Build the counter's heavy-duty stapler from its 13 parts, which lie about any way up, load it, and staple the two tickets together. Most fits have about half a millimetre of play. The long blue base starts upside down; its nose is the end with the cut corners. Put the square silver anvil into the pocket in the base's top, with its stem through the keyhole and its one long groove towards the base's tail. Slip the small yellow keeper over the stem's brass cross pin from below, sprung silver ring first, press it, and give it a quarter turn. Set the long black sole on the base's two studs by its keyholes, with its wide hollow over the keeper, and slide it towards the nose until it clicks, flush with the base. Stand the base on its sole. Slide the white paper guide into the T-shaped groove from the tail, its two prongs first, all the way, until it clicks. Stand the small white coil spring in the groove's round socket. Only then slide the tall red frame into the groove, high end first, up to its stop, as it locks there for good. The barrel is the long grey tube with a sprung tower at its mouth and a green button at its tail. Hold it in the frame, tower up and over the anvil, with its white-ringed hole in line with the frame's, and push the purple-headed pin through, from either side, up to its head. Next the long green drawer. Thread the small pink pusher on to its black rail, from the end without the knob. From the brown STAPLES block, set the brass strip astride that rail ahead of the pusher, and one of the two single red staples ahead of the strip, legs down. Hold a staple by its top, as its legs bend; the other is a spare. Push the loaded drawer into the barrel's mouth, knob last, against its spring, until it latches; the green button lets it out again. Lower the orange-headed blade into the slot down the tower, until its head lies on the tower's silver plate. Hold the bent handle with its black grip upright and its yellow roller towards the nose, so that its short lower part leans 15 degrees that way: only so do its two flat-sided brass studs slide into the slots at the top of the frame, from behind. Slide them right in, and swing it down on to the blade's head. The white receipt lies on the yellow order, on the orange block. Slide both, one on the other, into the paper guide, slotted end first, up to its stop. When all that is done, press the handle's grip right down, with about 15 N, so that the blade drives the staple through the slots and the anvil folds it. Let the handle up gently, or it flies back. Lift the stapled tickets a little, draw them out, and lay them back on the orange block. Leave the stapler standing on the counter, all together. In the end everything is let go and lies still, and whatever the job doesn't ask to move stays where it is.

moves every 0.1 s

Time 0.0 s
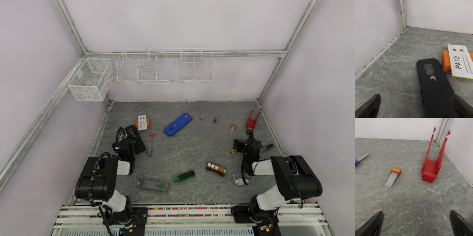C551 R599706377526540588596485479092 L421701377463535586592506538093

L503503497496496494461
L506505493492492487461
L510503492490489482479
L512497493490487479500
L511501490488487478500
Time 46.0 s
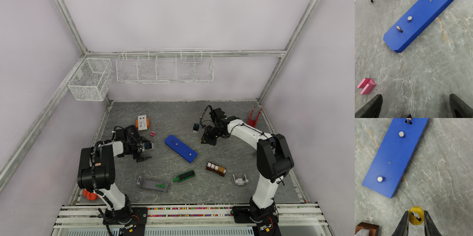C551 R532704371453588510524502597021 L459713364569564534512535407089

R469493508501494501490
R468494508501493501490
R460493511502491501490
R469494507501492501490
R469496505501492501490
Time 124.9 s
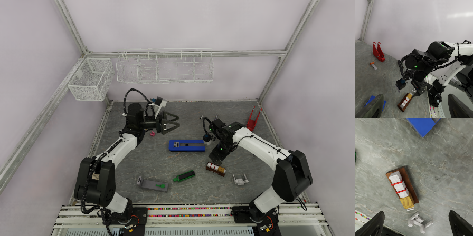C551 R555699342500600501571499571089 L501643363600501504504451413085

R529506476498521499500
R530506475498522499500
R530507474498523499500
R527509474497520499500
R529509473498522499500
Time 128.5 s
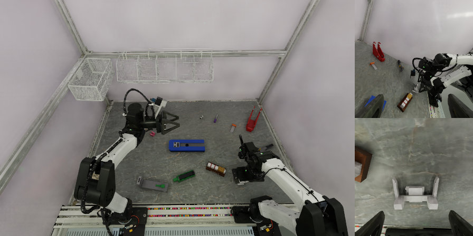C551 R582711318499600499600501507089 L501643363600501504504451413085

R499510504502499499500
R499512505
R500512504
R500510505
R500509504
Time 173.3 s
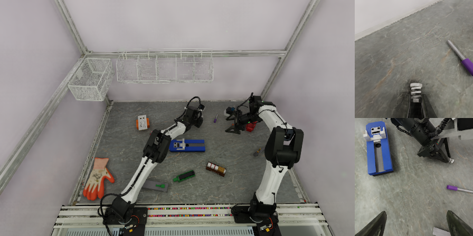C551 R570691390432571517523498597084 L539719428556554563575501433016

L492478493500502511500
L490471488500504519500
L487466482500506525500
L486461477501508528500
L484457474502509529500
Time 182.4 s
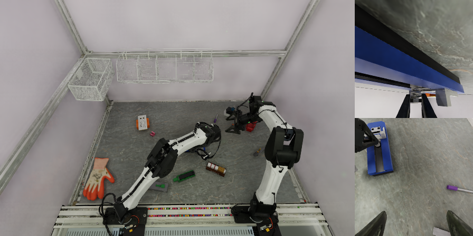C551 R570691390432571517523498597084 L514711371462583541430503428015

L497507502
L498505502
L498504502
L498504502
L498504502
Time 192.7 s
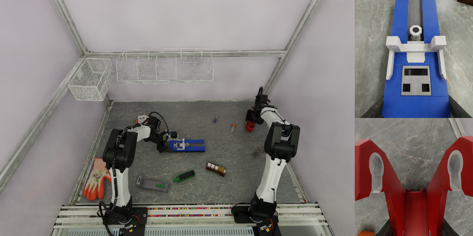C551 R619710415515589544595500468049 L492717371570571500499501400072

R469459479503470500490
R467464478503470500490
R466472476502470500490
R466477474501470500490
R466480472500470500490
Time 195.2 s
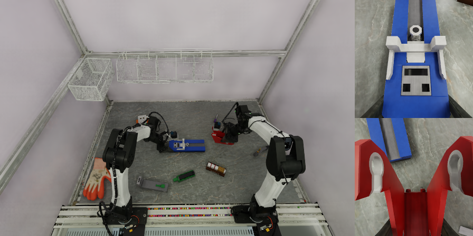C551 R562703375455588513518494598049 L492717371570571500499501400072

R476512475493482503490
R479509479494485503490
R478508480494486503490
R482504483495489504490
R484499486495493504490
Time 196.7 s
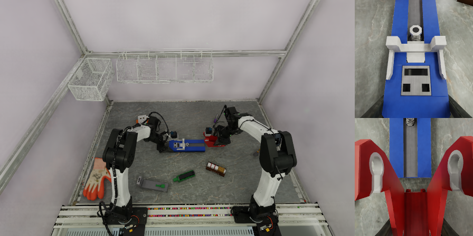C551 R552707372454589504499495600049 L492717371570571500499501400072

R494498489494501503490
R494498489494500503490
R494499490494500503490
R495499491495500502490
R497499494497500501490
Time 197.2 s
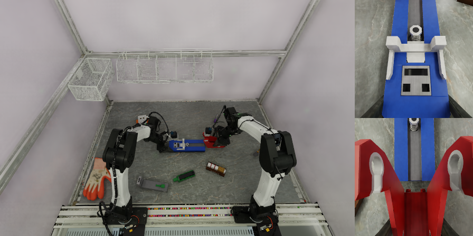C551 R550707370452588501499499600049 L492717371570571500499501400072

R499500497
hold
hold
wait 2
R499501501
R497501502500501500490
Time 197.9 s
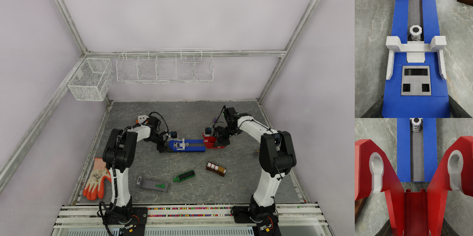C551 R550707370451587500500500600049 L492717371570571500499501400072

R495500502
R494500503
R494500503
R495500503
R497500503
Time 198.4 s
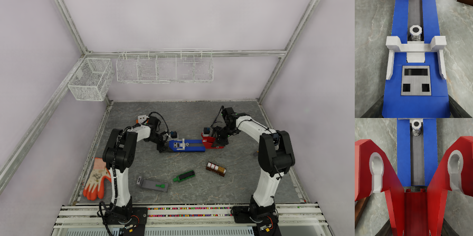C551 R548707370451587499500501600049 L492717371570571500499501400072

R498500504
R499500504
R500500504
R500500503
hold
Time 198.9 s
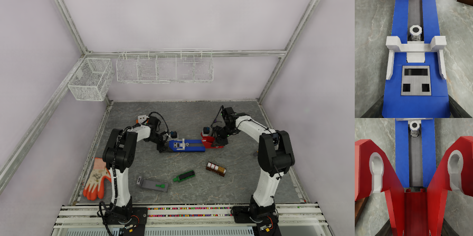C551 R548707370451587500500501600049 L492717371570571500499501400072

hold
hold
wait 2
R498500500
R496500500500500501490
R494500500
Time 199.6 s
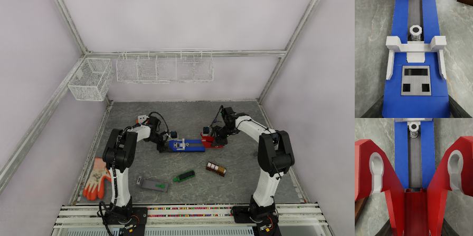C551 R547707371451587500500500600049 L492717371570571500499501400072

R493500500
R493500500
R492499500
R493499500
R493499500500500501490
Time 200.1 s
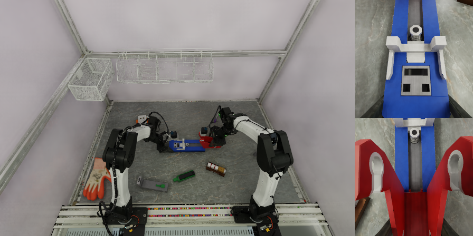C551 R544707370451587500500500600049 L492717371570571500499501400072

R493499500
R493498500
R495498500
R497499500
R498499500
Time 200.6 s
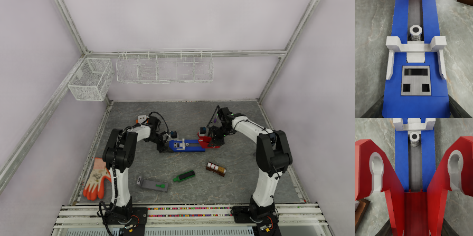C551 R543707370451587500500500600049 L492717371570571500499501400072

R499499500
hold
R499498500
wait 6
R493499501 L496508497498500503490
R487498501 L492515494496499506490
R480498502501501501490 L491518492495499507490
R476498502 L490521491494499508490
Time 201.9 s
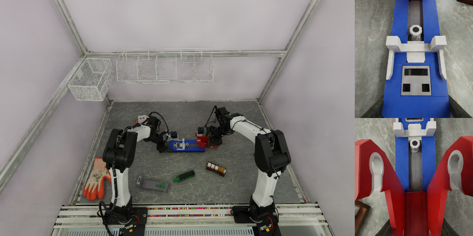C551 R540707370451587500500500600049 L492717371570572500499501400072

R472498502 L491521492495499507490
R470498502 L491520492495498507490
R468498502 L491520492495498507490
R469498502500501502490 L491520492495498507490
R474498502 L491520492494498507490
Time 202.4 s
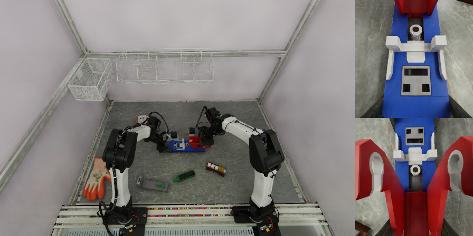C551 R528707370451587500500500600049 L492717371569572500499501400072

R478498501501500502490 L491521491494498507490
R481497501501499503490 L492520492495498506490
R481495501502498504490 L492519492495499506490
R478492501503496507490 L495517492495499505490
R475488501503495510490 L498515492496500503490
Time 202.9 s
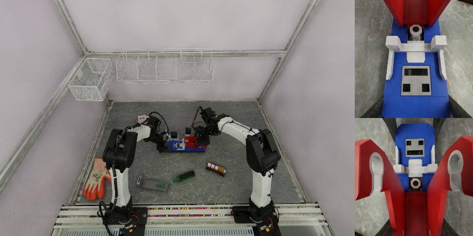C551 R523707370451587500500500600049 L492717371569572500499501400072

R473485500504494512490 L500514492496500502490
R468481500504493514490 L501513492496501502490
R466480500504492515490 L502513492496501502490
R464479499505492516490 L503512491496501501490
R464479499505492516490 L503512492496501501490
R464479499505492516490 L503512491496501501490
R472483500504494512490 L502510493496501501490
R479487500504495510490 L501509494497500501490
R483490501503496507490 L500508495
R484490500503496507490 L500508496
R488492501503497505490 L500506496497500500490
R491494501502497504490 L500505497
R493496501502498503490 L500505498498500500490
R495497501502498502490 L500504499
R497498501502499501490 L500503499
R499500502501500501490 L499501501500499499490
R501501502501500500490 L499499503
R501501502 L500499502
R501501502
R501501502
R501501502
R501501502
R501501502
R501501502
R501501502
hold
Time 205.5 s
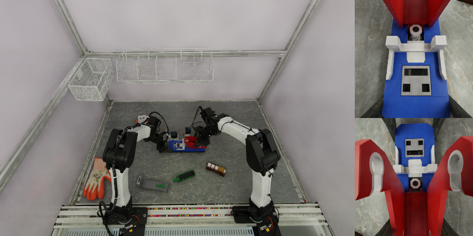C551 R523707370451587500500501600049 L492717371569572500499501400072

R500501501500500500518
R500501501500500500518
R500501501500500500517
R501501499
R502502497
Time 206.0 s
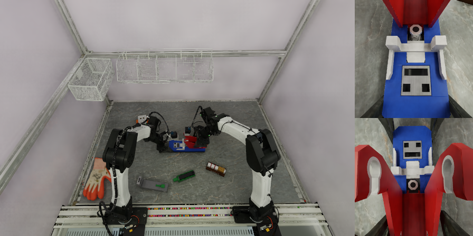C551 R523706371450586501500499600066 L492717371569572500499501400072

R502502497
R502502497 L500499500500500499519
R501502497 L500499500500500499519
R501502497 L500499500500500499517
R501502498
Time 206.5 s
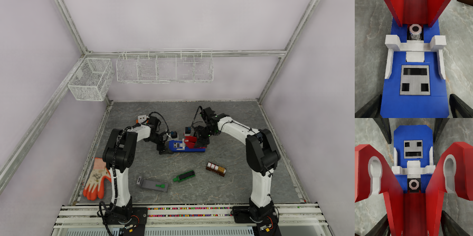C551 R523707371450587500500500600066 L492717371569572499500499400089

L501499502
L501499502
R506492498 L494493499502502500500
R512483495498499499500 L486487497501503501500
R516472499498504499500 L479477495501503502500
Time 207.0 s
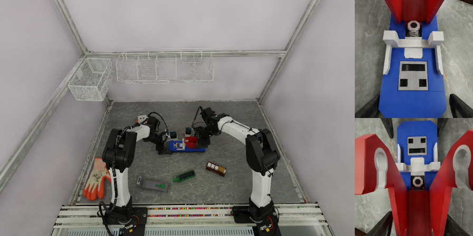C551 R524706370452587497500503600066 L489717370569573498500497400089

R518462504500510500500 L476467494502503502500
R516460507501515501500 L477458488503503504500
R514460508502518501500 L477453481504504505500
R512463511502519501500 L478454478504505506500
R513468513502520501500 L475460474503505507500
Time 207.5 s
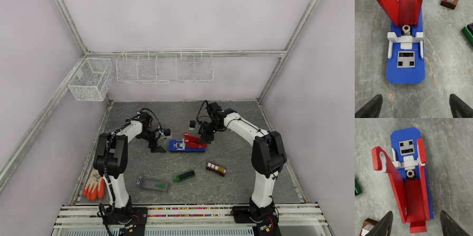C551 R529697372451587503515505599066 L481704366566575498498499400089

R515471515502521500500 L473466470501505508500
R515472515502522500500 L472469467501505509500
R515472516503522500500 L472471463500505509500
R515471517504522501500 L472473461501505509500
R515472518504522501500 L472477459500505509500
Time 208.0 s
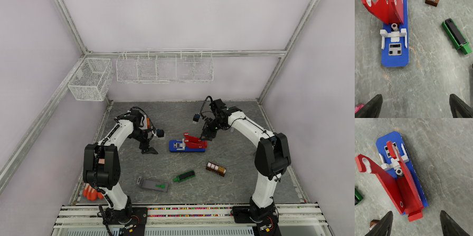C551 R533693376453588511537508593066 L472692357561579499495502400089

R515472521505522501466 L471483454499505509469
R515473523505522501466 L470490450497506509469
R515473523506522501481 L471493449497506509482
R516474523506522501500 L472498449497506509500
R516475524506522501500 L473502448498506509500
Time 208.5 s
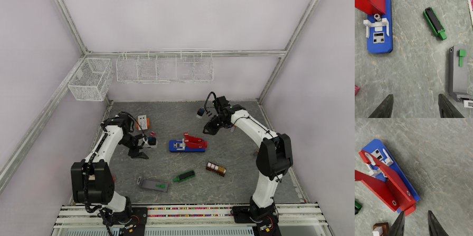C551 R538690381457588519557510581032 L462686343554584498491503400059

R515474524507522501500 L474505448497506509500
R515475526507522501500 L474511450498507510500
R516478526507523501500 L475517452499507510500
R515478526507522502500 L477520456499507510500
R517482528507524502500 L479526460500507510500
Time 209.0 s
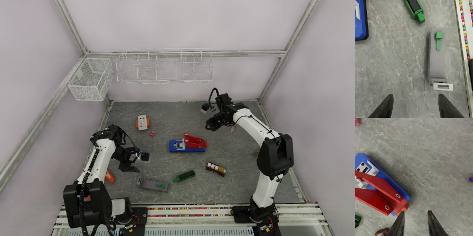C551 R543688386463589527574510566032 L453691328546589497487503401059

R518484530507526502500 L480531464501507510500
R515485527507522501500 L485528473500506508500
R516488530506523501500 L488527480501505507500
R517492533506525501500 L491528485501504506500
R520498536505529501500 L495528486500502505500
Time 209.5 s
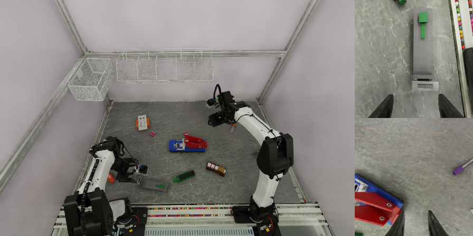C551 R547687393470588536588511546032 L449701319541591495484502401059

R522504536504531501500 L499525490500501504500
R522506536504531501500 L502520493500501503500
R521505537505532501500 L503518492499502503500
R521506537506532501500 L502512492498502502500
R521508536506532501500 L500508493
